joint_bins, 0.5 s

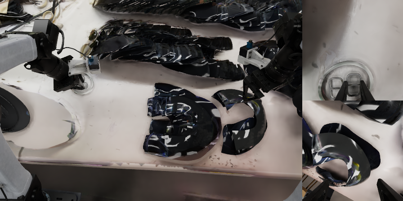R joints 2 119 97 -77 -8 -34, 363 -266 87, -15 13 -98, 56 -80 -19, 79. L joints 4 113 70 -43 21 78, 366 269 20, 11 -35 -93, -96 -27 -1, 22. Camera 18 13 723, 41 3 -91, 11 -99 2

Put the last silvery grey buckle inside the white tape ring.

127 129 127 130 128 128 212 128 128 128 128 128 128 52
